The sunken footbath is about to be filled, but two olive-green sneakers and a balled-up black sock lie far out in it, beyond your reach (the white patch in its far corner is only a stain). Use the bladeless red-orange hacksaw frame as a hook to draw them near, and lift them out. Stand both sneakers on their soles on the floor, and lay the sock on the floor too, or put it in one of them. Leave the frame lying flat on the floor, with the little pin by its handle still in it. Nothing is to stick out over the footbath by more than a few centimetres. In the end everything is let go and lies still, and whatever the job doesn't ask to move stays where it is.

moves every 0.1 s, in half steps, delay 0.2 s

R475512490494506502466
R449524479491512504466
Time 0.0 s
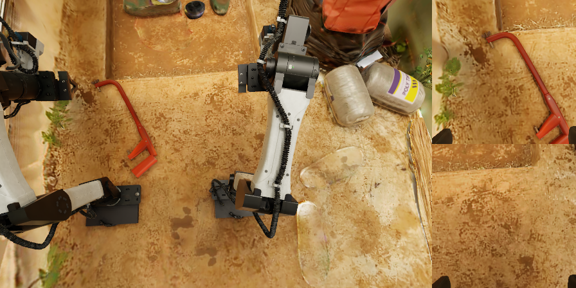C575 R531635331497589546600500507086 L396635322498587549600500504094

R428532470487516505483
R428528464488524507500
R435520459491530505500
R443518458491532505500
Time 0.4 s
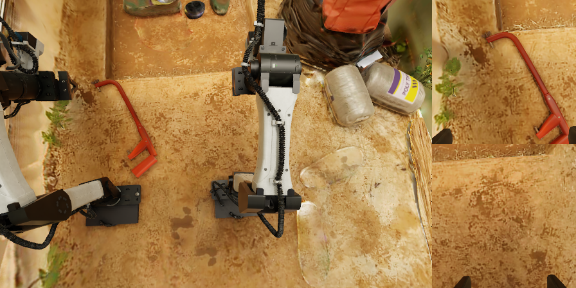C575 R518642328495592538600503506061 L396635322498587549600500504094

R443520458490534506500
R445522457488534507500
R446526455485534506500
R445532453483534505500
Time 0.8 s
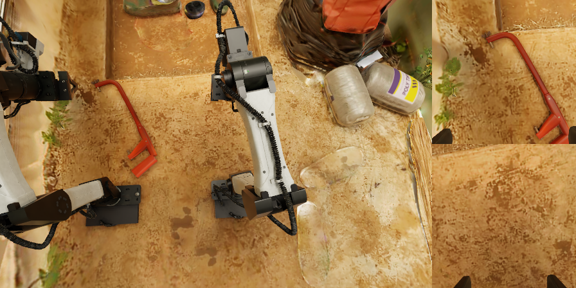C575 R505645324495594534600507497061 L396635322498587549600500504094

R445536453480534504500
R443542453477534501500
R469534465481528496500
R470534462481528496500
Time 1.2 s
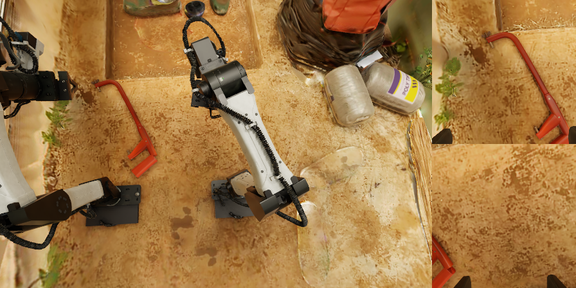C575 R494649319493595529599511488061 L396635322498587549600500504094

R465532460482528498500
R449538451480528499500
R466532462481524496500
R466534462481526496500
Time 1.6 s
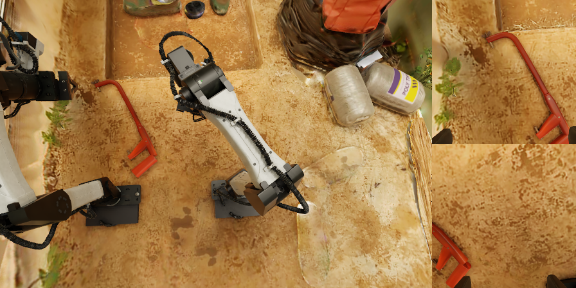C575 R485653314493597524597512479061 L396635322498587549600500504094

R458534458480526499500
R442538450479524502500
R460530458483520500500
R461532460481524501500
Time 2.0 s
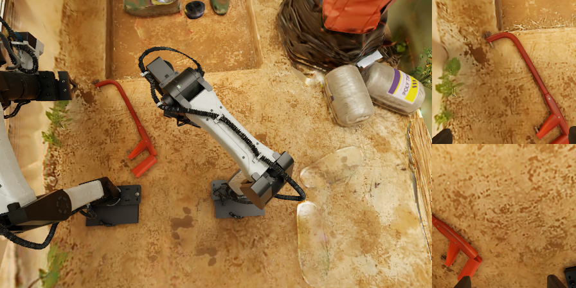C575 R477658309495598517595510470061 L396635322498587549600500504094

R452532459482524503500
R435538450480524504500
R452532459482520503500
R452530459482522503500
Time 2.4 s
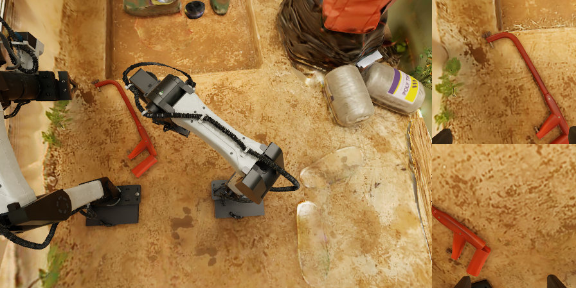C575 R468664303494599509592509461061 L396635322498587549600500504094

R450530455482524503500
R438538445480524504500
R453530456484520502500
R452530459482522503500
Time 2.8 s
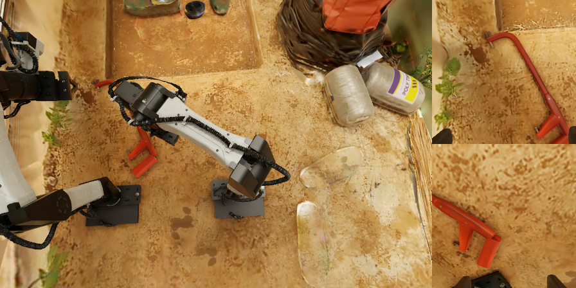C575 R459668297492600503588509453061 L396635322498587549600500504094

R450532455482524503500
R438538445477524502500
R453530456482518503500
R454534458482520503500
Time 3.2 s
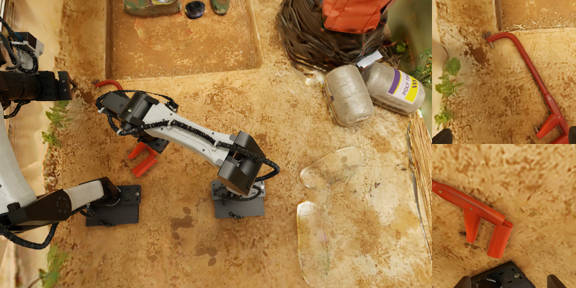C575 R451673292489599499584508446061 L396635322498587549600500504094

R454538460482522503500
R451546452479522502500
R465542460482518498500
R480542471484516498500
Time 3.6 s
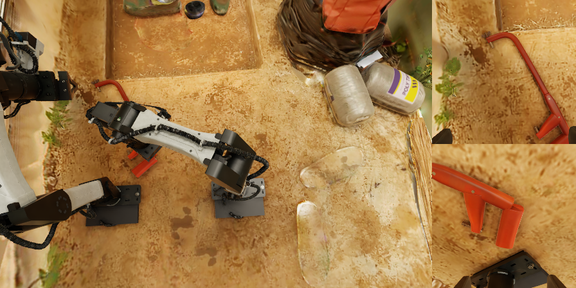C575 R443678287486599494579508439061 L396635322498587549600500504094

R490540480487514499500
R497544482487512499500
R497544482486510497500
R496538484489508498500
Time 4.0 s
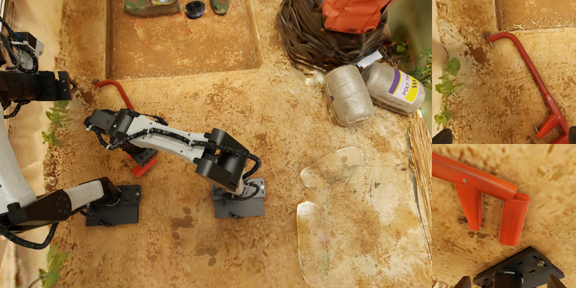C575 R440684285483598490574506433061 L396635322498587549600500504094

R497532486490508497500
R499528487490506497500
R501528487490506495500
R503528486490506495500
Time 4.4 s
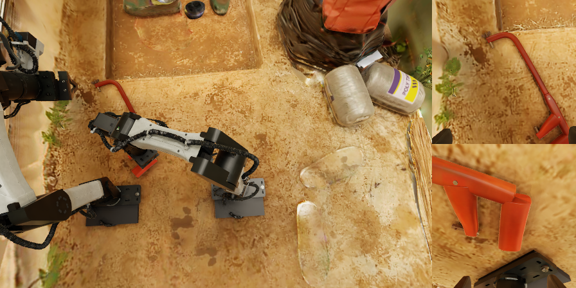C575 R439688284481598488573506431061 L396635322498587549600500504094

R506528487489506494500
R506522487492504495500
R506516489492504495500
R508514488493504494500
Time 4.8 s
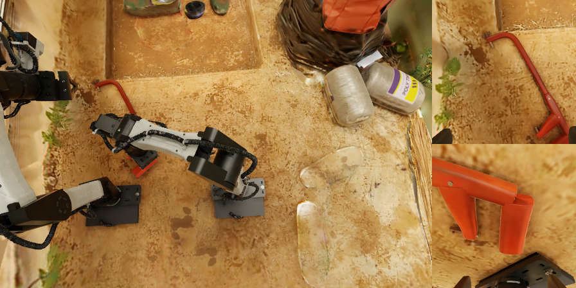C575 R438690284481597487572505431061 L396635322498587549600500504094

R510512487493504492500
R513512489493502492500
R513510489493502492500
R512510487493502492500
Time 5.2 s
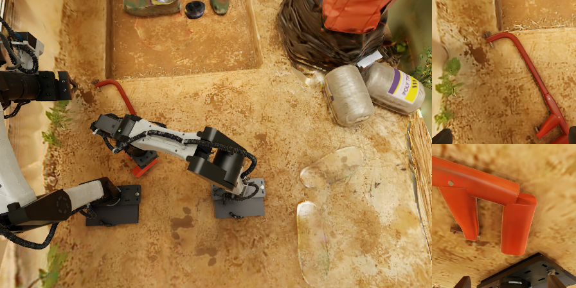C575 R438690284480597487571506430061 L396635322498587549600500504094

R513510489493502492500
R513512489493502492500
R513510489493502492500
R513510489493502492500
R513510489493502492500
R512510487493502492500
R513510489493502492500
R513510489493502492500
R513510489493502492500
R513510489493502492500
R513510490495502491500
R513510490495502491500
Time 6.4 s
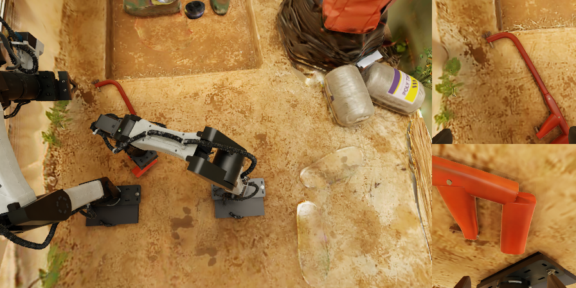C575 R438690284480597487571505430061 L396635322498587549600500504094

R513510490495502491500
R513510490495502491500
R513510490495500491500
R513510490495500491500
R512508491495500493500
R512506491495500493500
R512504491495500493500
R512504491495500493500
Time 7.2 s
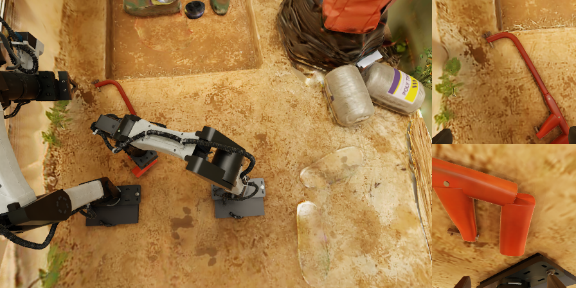C575 R438691284481597486571504430061 L396635322498587549600500504094

R508532482495500493500
R504560471495500493500
R499580464496500495500
R488582468
R478572481
R481556496501502504500
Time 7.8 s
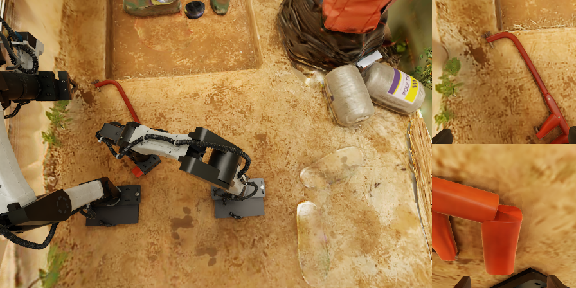C575 R440703279486598484572499430061 L396635322498587549600500504094

R491544505503502503500
R515526522509500496500
R534514538515498490500
R553506552526492479500
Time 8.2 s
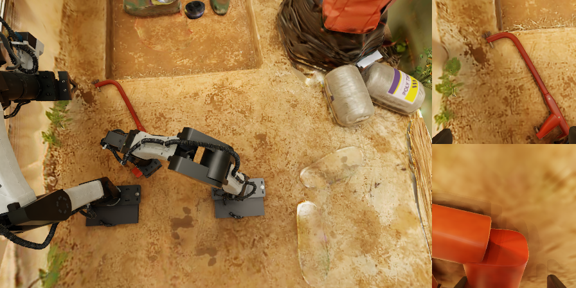C575 R439709278485598484571500430061 L396635322498587549600500504094

R569502566536486471500
R581500569539480463500
R593498569542478458500
R582496556534484461500
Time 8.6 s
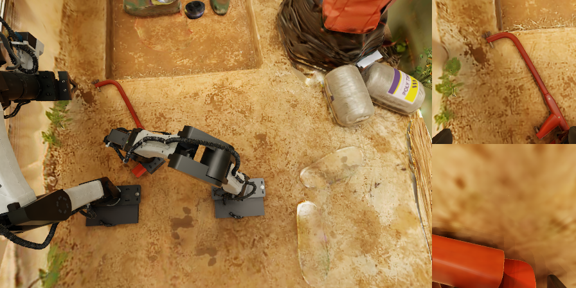C575 R443710285490599495574504433061 L396635322498587549600500504094

R594496564539486457500
R599496567540488454500
R603498565538490455500
R596498555531492458500
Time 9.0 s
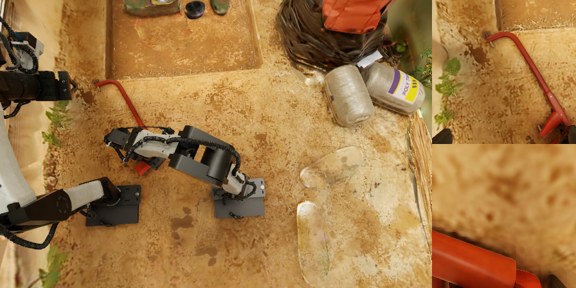C575 R446710291496600507580508440061 L396635322498587549600500504094

R500500500500500500500
R500500500500500500500
hold
hold
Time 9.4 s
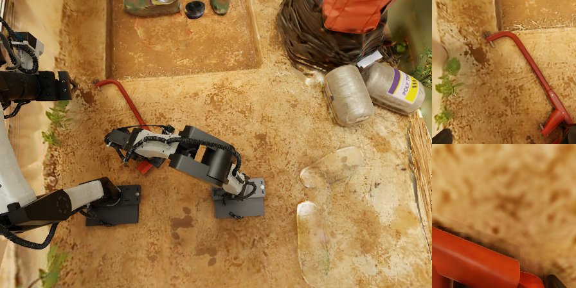C575 R447710292497599510581508442061 L396635322498587549600500504094

R494490490493506503500
R490480480487510505500
R482482471481516507500
R479482468479518506500
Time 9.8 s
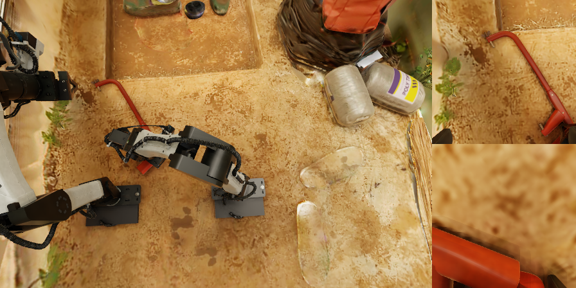C575 R446710291496600508580507440061 L396635322498587549600500504094

R479484469481518505500
R489488477484514502500
R495494476485510499500
R496498478487508499500
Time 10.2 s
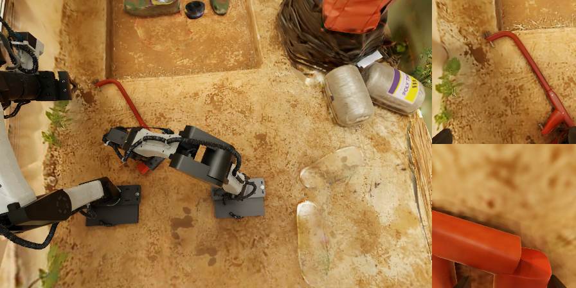C575 R443709287491600499574506433061 L396635322498587549600500504094

R496500478487508499500
R493502477487508499500
R491502478487510501500
R490500480491508499500
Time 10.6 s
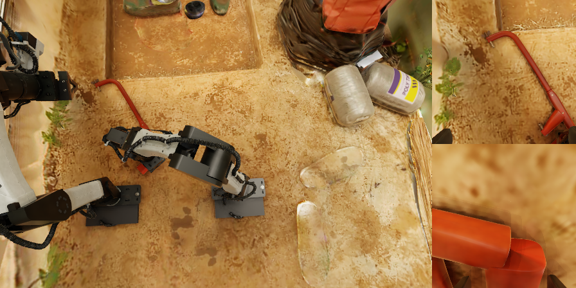C575 R442709285490599495571503430061 L396635322498587549600500504094

R492498486494504500500
R492498490
R493498494
R494498496
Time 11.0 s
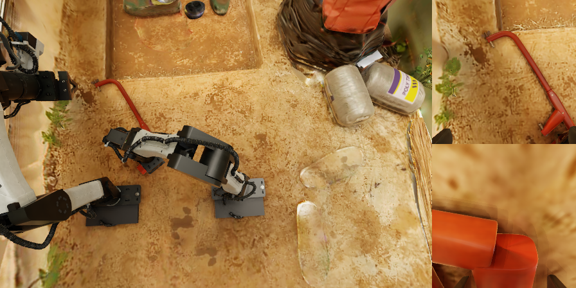C575 R442710283490599491569501427060 L396635322498587549600500504094

R494498496
R494498496
R494498496
R494498496
R494498496
R495496498
R495494498
R496494500
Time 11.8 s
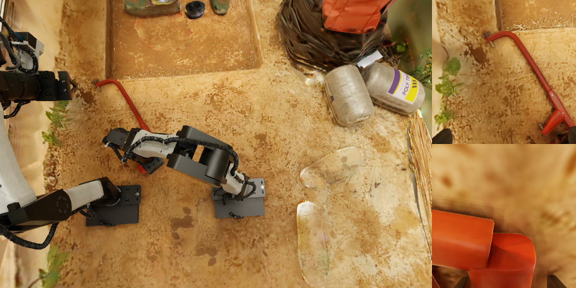C575 R442710283490599491569500427060 L396635322498587549600500504094

R498496501
R498496501
R498496501
R498496501
R498496501
R498496501
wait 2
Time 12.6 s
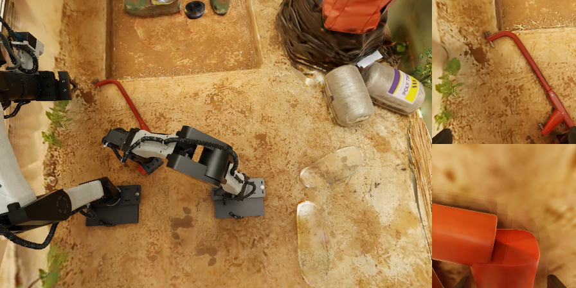C575 R441710283489599491569501427060 L396635322498587549600500504094

R504500499
R504500499
R504500499
R506500498
R506500498
R506500498499500498460
R506500498499500498460
R506500498499500498460
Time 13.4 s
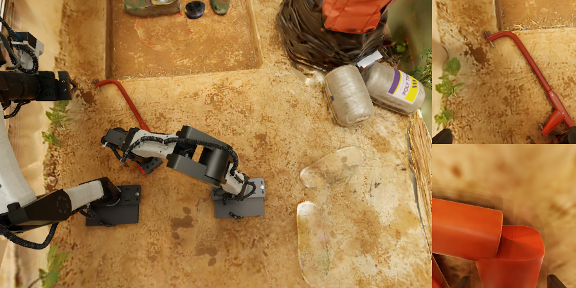C575 R440709283489599491569501427041 L396635322498587549600500504094

R506500498499500498466
R506500498499500498466
R506500498499500498466
R504500499
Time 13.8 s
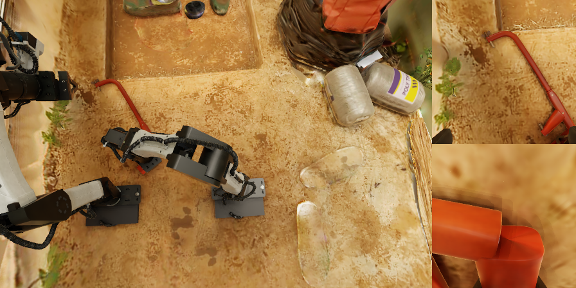C575 R441709283489599491569501427035 L396635322498587549600500504094

R506500498
R504500499
R504500499
R504500499
R504500499
R504500499
R504500499
R504500499
R504500499
R504500499
R504500499
R504500499
R504500499
R504500499
R504500499
R504500499
R504500499
R504500499
R504500499
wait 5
R516478509499496498490
R531454518501492497490
R552452535502482499490
R563452551501476504490
R556458551503478507490
R555474558505474509490
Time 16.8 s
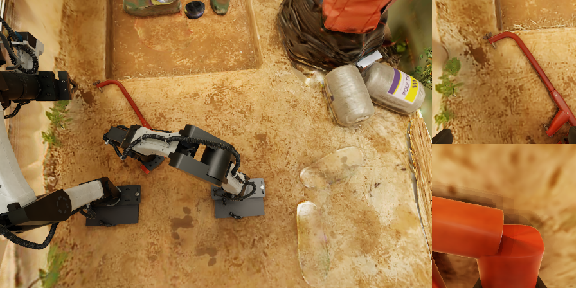C575 R447706285494599487573496432035 L396635322498587549600500504094

R551484559508472510490
R544488558509472512490
R540494553509472512490
R533496545508476510490
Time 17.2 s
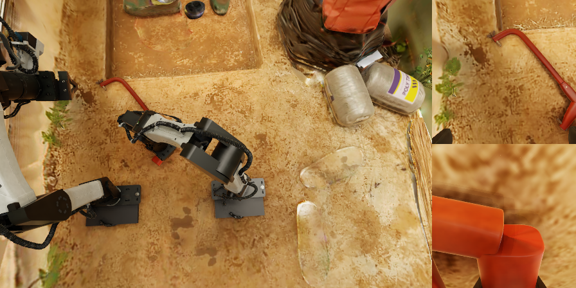C575 R457705294496599486580495440035 L396635322498587549600500504094

R527498541508478510490
R523500536508480510490
R515498528508482510490
R509504522507484508490
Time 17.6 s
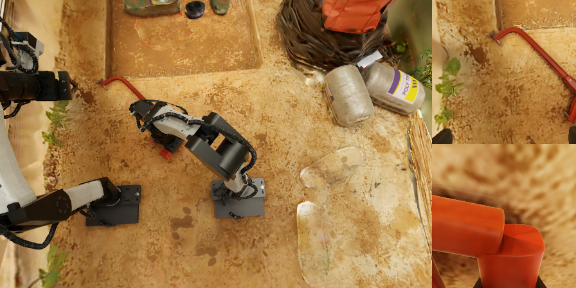C575 R462706299496599485584495446035 L396635322498587549600500504094

R505508517509488507490
R503512518509490507490
R503516518509490507490
R503518518507490508490
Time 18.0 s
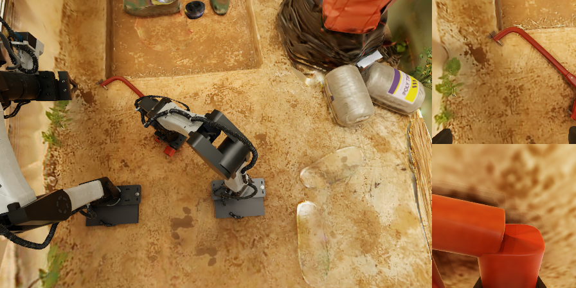C575 R464707300496599485586496449035 L396635322498587549600500504094

R500518517507490508490
R498514516507492508490
R497512514507494506490
R497510514507494506490
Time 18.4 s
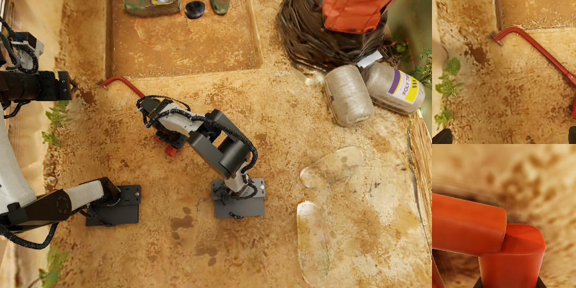C575 R464708301496599486586497450035 L396635322498587549600500504094

R497510514507494506490
R497510514507494506490
R496510512507494506490
R496510512507494506490
R496508512507494506490
R495506510507494506490
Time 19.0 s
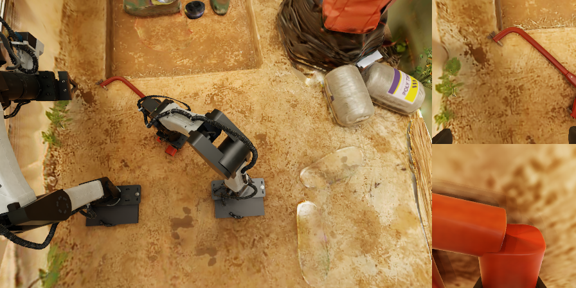C575 R465709301495599486587497450035 L396635322498587549600500504094

R495506510507494506490
R495506510505494507490
R494506511505494507490
R494506511507494506490
R495506510507494506490
R495506510507494506490
R495506510505496507490
R494506511505494507490
R494506511507494506490
R494506511507496506490
R495506510507496506490
R495506510505496507490
R494506511505496507490
R495506510506496504490
R495506510507494506490
R495506510507494506490
R495506510505496507522
R494506511505496507522
R494506511507496506519
R492504514507498506500
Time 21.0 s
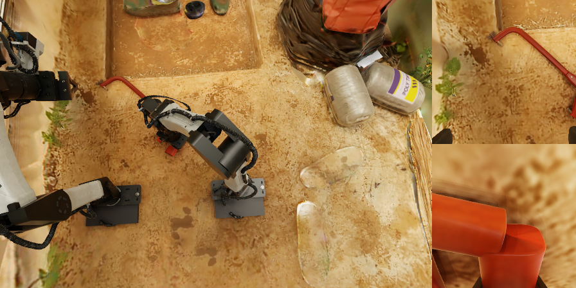C575 R465709301496599486587497452055 L396635322498587549600500504094

R492504514507498506500
R491504514507500506500
R491504514507500506500
R491504514507500506500
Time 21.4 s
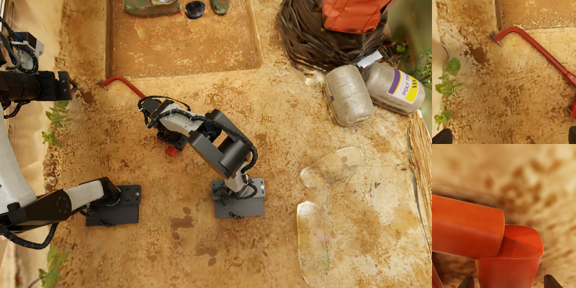C575 R465709301496599486588497452055 L396635322498587549600500504094

R491504514507500506500
R491504514507500506500
R491504514507500506500
R491504514507500506500
R491502514505500507500
R490500513505500507500
R491500510
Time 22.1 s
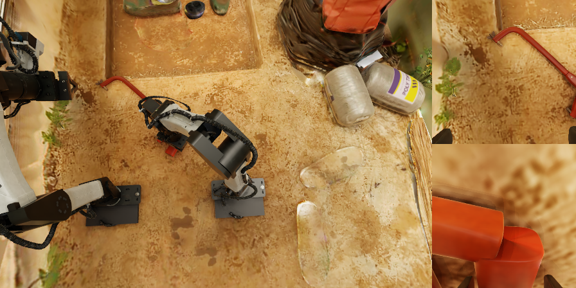C575 R465710301495599486588498453055 L396635322498587549600500504094

R494500507
R493498505
R495500504
R495498504
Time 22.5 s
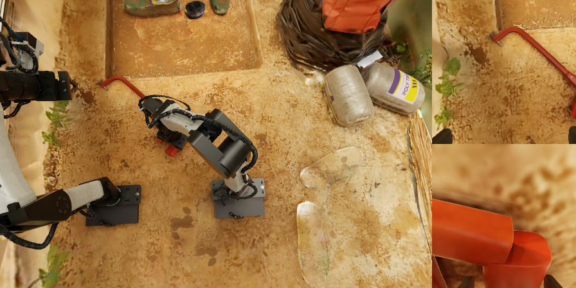C575 R464710302494599487588499453055 L396635322498587549600500504094

R495498504
R495498504
R495498504
R495498504
R495498504
R497498503
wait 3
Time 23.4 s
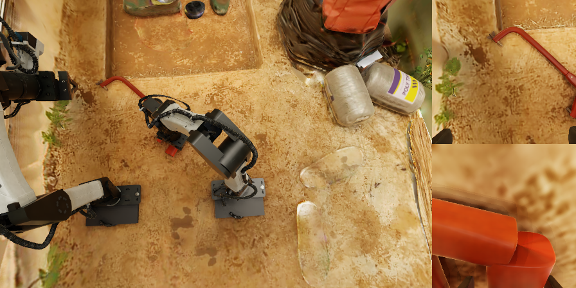C575 R464710302493599488588500453055 L396635322498587549600500504094

hold
R499490496514502492500
R501482491528504485500
R502480489541506478500
R501480491550508474500
R504484500554512474500
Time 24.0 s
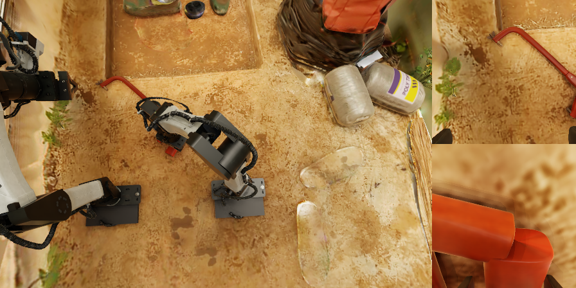C575 R464709300499600495589499454055 L396635322498587549600500504094

R511492506556514472500
R514496509547514477500
R513502512540514482500
R516510513534512482500
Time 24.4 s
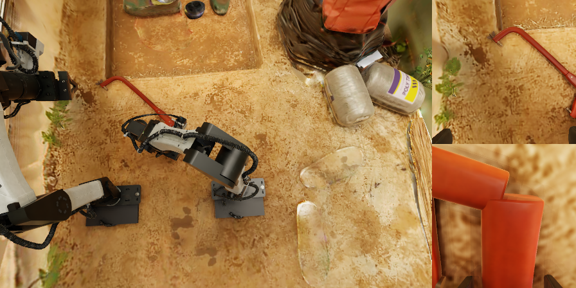C575 R462708297510598517588499453055 L396635322498587549600500504094

R514514509530510484500
R512514508523508487500
R510510509517506489500
R509506512512504493500
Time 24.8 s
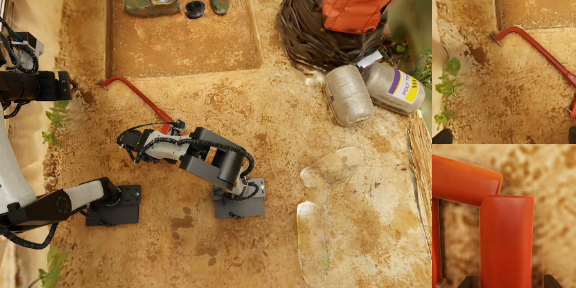C575 R463709297516595527586500450055 L396635322498587549600500504094

R508504510510502492500
R507504508508502493500
R508504505508502493500
R508504505508502493500
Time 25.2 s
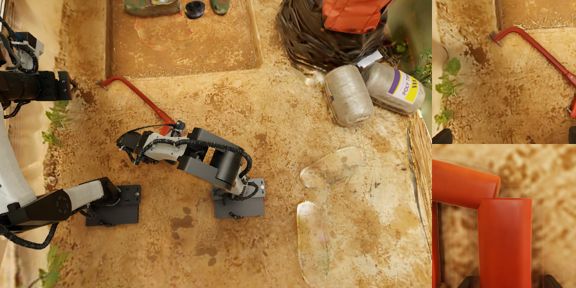C575 R463709298516595529586501449055 L396635322498587549600500504094

R508504505508502493500
R508504505508502493500
R508504505508502493500
R508504503506500493500
R508504503506500493500
R507504502504500494500
R507504502504500494500
